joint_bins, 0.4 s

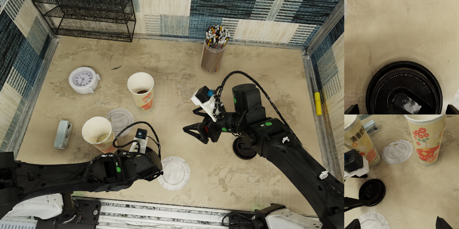R joints 24 76 49 -18 -42 -18, 271 -65 184, 21 82 -53, 89 -39 -24, 74. L joints -65 82 35 -24 -26 -50, 180 96 39, 51 -8 -86, -17 -98 -1, 86. Camera -19 -21 834, 43 3 -90, 8 -100 1

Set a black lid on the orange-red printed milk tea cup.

128 128 128 128 128 128 204 129 130 127 131 128 129 237
